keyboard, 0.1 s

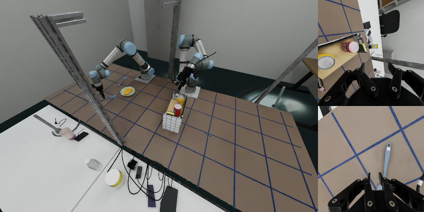R -673 877 940, 0 100 -7, -57 6 82, 31. L 154 523 680, -52 57 -63, -41 -82 -41, 80. Camera 955, 0 74 67, 100 -1 0

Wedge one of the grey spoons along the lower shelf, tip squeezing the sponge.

R> a1 w2 x1 L> x1
